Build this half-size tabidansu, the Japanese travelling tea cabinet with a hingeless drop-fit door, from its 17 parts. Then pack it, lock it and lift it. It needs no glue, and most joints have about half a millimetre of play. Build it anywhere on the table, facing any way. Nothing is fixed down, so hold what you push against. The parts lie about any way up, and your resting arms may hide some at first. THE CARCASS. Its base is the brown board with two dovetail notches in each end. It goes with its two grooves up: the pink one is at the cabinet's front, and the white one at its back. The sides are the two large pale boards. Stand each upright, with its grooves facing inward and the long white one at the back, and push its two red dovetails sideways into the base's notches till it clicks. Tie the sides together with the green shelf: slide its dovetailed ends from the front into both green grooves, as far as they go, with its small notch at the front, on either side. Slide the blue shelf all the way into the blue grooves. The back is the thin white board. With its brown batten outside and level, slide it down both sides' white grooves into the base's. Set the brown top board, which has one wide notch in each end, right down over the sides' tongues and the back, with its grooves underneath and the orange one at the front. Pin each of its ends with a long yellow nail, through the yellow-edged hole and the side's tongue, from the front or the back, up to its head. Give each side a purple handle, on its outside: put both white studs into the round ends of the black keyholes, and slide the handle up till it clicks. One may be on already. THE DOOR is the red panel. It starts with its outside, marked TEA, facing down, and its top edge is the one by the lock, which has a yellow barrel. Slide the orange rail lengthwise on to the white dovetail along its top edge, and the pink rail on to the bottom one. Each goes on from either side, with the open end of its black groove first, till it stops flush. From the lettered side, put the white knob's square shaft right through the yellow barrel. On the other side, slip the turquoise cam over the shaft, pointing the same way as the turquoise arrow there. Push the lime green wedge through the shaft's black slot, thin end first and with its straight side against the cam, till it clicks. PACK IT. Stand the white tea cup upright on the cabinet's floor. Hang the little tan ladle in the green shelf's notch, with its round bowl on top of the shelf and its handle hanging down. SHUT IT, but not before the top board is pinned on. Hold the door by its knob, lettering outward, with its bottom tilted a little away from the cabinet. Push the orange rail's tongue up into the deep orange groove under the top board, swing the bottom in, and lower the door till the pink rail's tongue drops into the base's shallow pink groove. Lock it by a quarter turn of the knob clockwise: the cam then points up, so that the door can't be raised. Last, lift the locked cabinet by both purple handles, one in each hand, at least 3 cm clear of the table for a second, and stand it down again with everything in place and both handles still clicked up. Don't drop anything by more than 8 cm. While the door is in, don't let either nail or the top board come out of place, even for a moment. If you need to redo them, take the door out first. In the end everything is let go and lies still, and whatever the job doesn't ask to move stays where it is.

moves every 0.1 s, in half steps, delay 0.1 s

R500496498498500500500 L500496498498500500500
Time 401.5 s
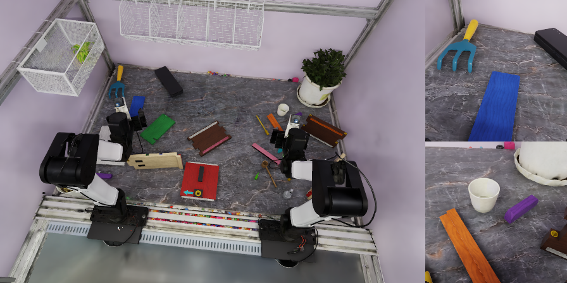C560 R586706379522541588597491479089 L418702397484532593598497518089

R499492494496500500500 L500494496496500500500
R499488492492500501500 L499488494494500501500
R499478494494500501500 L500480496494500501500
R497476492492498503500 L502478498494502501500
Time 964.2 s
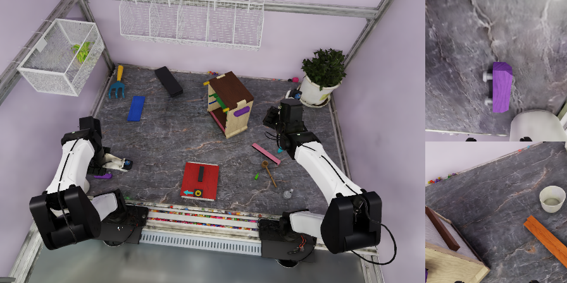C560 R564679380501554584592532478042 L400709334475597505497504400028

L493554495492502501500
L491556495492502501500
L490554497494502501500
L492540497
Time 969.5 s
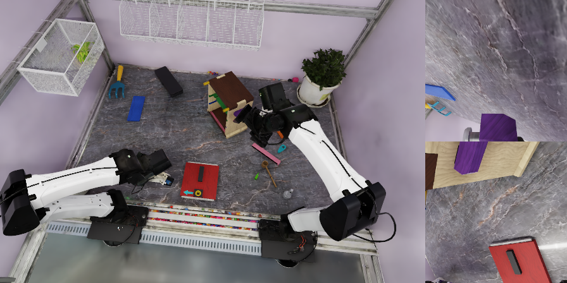C560 R532673357459583537569555453083 L442704337479580556456543422018

R447502440458494521500 L579438525537512492490
R449502443458494521500 L583436525537514490490
R449500441458494521500 L587436524537514488490
R447496444458494521500 L589438522537516488490
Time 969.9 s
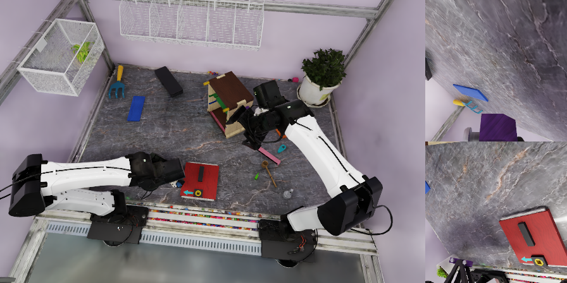C560 R524671352449582525564556447083 L454699339485572568447552433018

R449496443460494519500 L589438520535516488490
R452498449466494518500 L591438522535518490490
R457498455470494516500 L595434522533522490490
R457498461472494515500 L599434519533524492490
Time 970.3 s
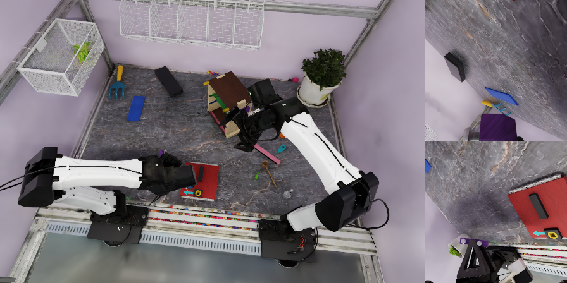C560 R517669347440579514559555441083 L466694341494563577441560446018

R462502466475492511500 L603432517536526494490
R466506470477492509500 L604430516536526494490
R471506471481492506500 L602430515536524494490
R479506474484494504500 L594430514532524494490
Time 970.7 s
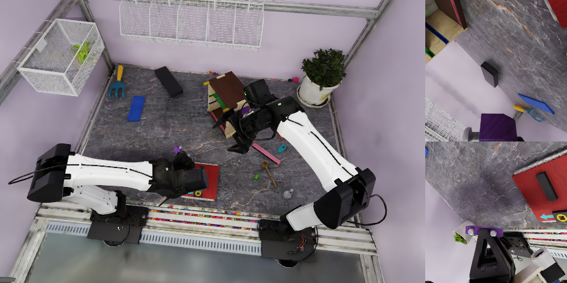C560 R512669345435576507556554438083 L480690342505553585433565463018

R485506477488494503500 L586434510528522495490
R490506483490496501500 L573440508523518493490
R492506485492496501500 L565444507519516494490
R494508483492496499500 L557448506517512492490
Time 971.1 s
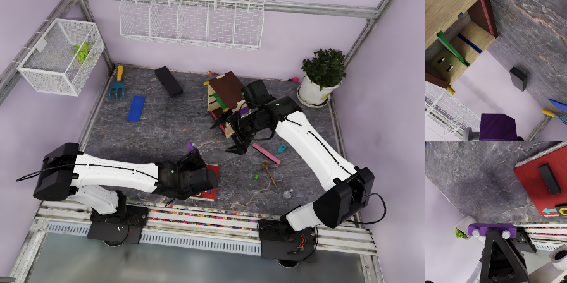C560 R511668344434575505556554437083 L490686343514545588428566478018

R494508483492494499500 L549450505515510492490
R496508484492496499500 L539452504513506490490
R499508488492496499500 L534456502511504489490
R501508492494498499500 L534460502509504489490
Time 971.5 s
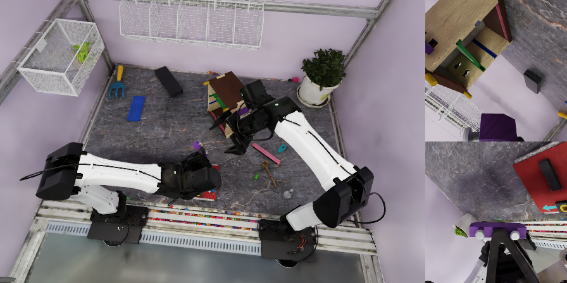C560 R510669343433574503556553437083 L495684343518542589426565485018

R501504494 L534462502509504489490
R502502496 L536464502509504489490
L534464500509504489490
L528464501507502489490
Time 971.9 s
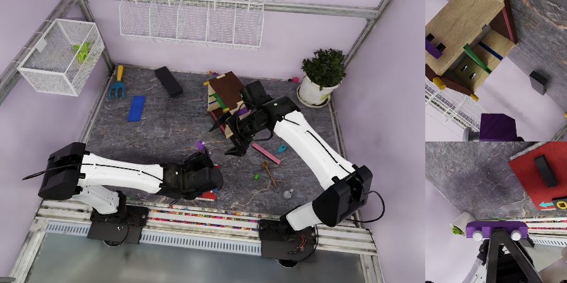C560 R510669342434575501557551435083 L498684343520540589425565488018

L522462502507502487490
L520462502507500487490
L518464502505500487490
L516464502505498487490
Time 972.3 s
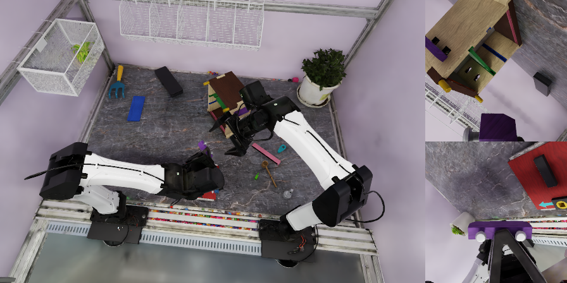C560 R510669342434575501557551435083 L499683343522540589425565490018

L512468503505498487490
L506478501503498492490
L502490500
L500494500
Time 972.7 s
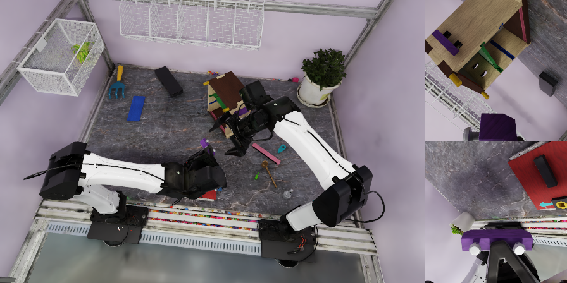C560 R510669342434575501557551436083 L501680343523537590428568490018

L500496500
hold
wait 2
R494508501
R486516502
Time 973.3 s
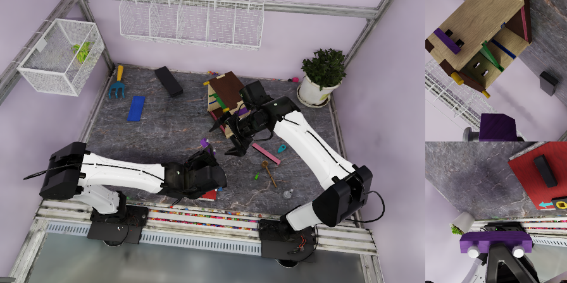C560 R510670342434575501557551436083 L501679343523537590428569491018

R480520502502500500500
R477522507
R477522513
R477526515504506500500
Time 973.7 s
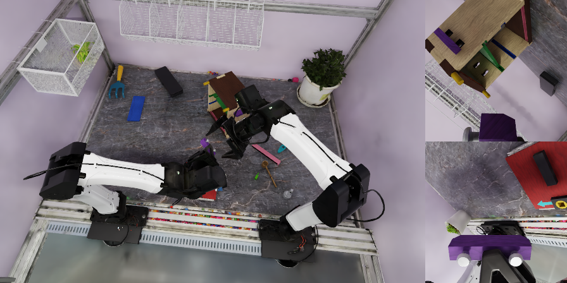C560 R507673340433575499559551437083 L502679343523537590428569490018

R480526516504506498500
R482524518504506498500
R484520520502506498500
R484522518502506498500
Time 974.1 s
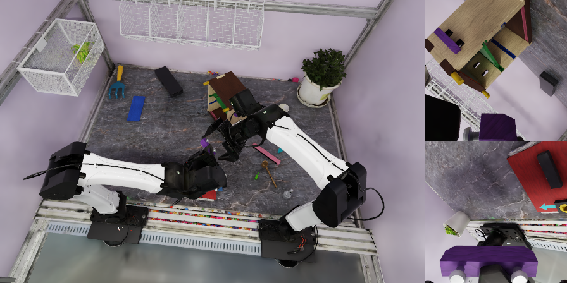C560 R504675340433575499559552438083 L501679343523537590428569490018

R486522516500506498500
R485524514500506498500
R488520515502506498500
R492516515502506498500
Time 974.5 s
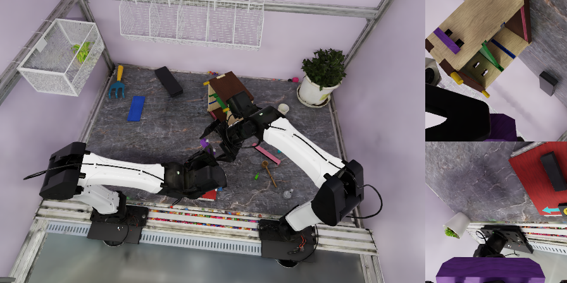C560 R502678340433574499559552438083 L501679343523537590428569490018

R496512515502506498500
R498510514500506498500
R500510514500506498500
R499510512500506496500
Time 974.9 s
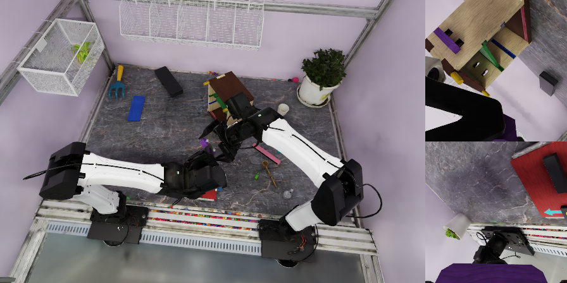C560 R501678340433574500558553438083 L501679343523537590428569490018

R499508510
R501504508
R500500504
hold
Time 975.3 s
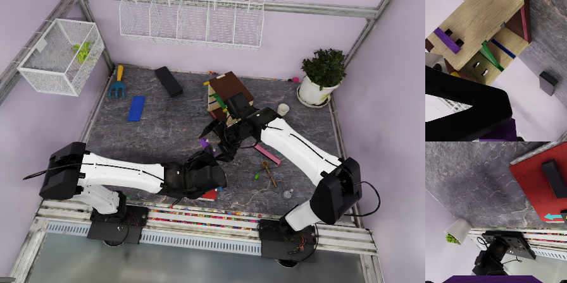C560 R502680342434575501558551436083 L501679343523537590428569490018

hold
R498496500
R498496500
R498496500
hold
R498496500
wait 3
R500498500500500502460
R500500500500500502460
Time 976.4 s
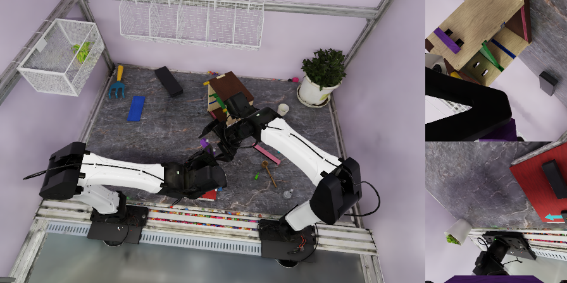C560 R501680342434575502558551436075 L501679343523537590428569490018

R500500500500498500460
R500500500500500500460
R500500500500500500460
hold
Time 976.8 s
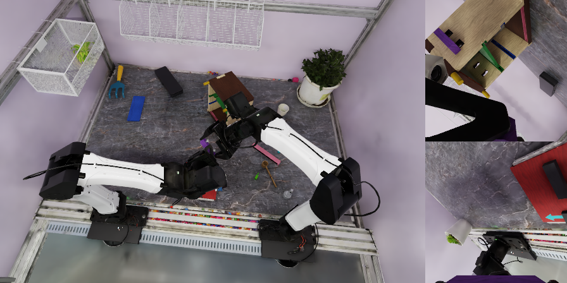C560 R501679342434575502557552436067 L501679343523537590428569490018

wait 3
L500500500500500500530
L500500500500500500530
L500500500500500500524
hold
hold
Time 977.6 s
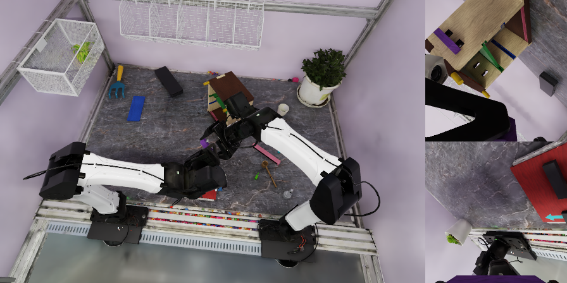C560 R501679342434575502557552436067 L501679343523537590428569490046

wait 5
L493498493
L488496485500498502500
L484494480
L481496476500496504500
L483504472494498503500
L486510467488502503500
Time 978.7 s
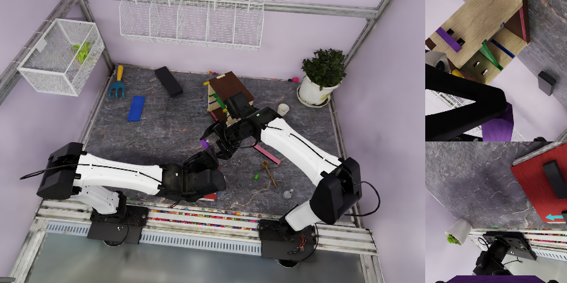C560 R501679342434575502557552436067 L500678340523538590428569490046

L486512469480504500500
L487512473472506497500
L487514477461508492500
L488516481454510489500
